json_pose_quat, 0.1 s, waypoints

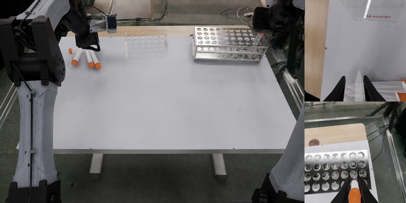R 545 -348 126, 59 -8 -81, -12 -99 1, 19. L 578 215 36, 30 -25 -92, -95 -19 -26, 35. Camera -60 9 559, 59 0 -81, 0 -100 0
{"right": {"position": [0.545, -0.348, 0.126], "rotation": [0.023, 0.949, -0.054, 0.311], "gripper": 0.019}, "left": {"position": [0.578, 0.215, 0.036], "rotation": [0.002, -0.744, 0.636, -0.203], "gripper": 0.035}}

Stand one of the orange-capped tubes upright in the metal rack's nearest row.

{"right": {"position": [0.551, -0.347, 0.125], "rotation": [0.025, 0.944, -0.059, 0.325], "gripper": 0.018}, "left": {"position": [0.574, 0.218, 0.028], "rotation": [-0.004, -0.749, 0.635, -0.192], "gripper": 0.036}}
